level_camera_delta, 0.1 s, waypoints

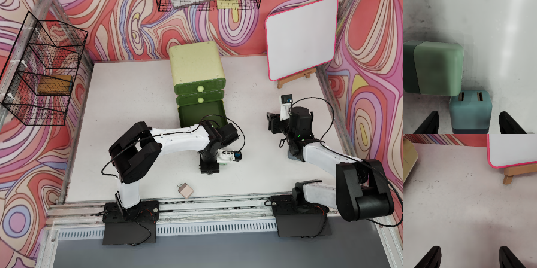R 280 832 534, -15 50 85, 98 1 17, 58. L 12 901 348, 1 100 0, 4 0 -100, 62. Camera 933, -2 88 47, 100 2 0

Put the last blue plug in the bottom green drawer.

R500500499500501499501 L495513498498499503500
